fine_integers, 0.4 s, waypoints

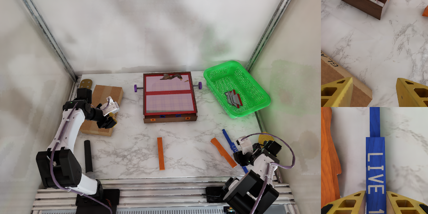R 184 -392 41, 47 15 -87, 29 -96 -1, 20. L 336 239 170, 26 -51 -82, -88 -47 1, 43. Camera -104 1 986, 52 0 -85, -2 -100 -1
18360,-39245,4087,-29286,-4385,-7695,1965,33624,23907,17026,23439,-13967,7210,4267

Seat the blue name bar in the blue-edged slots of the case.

18308,-38352,8106,-28980,-4361,-7194,675,33632,23908,17036,23439,-13969,7214,4244
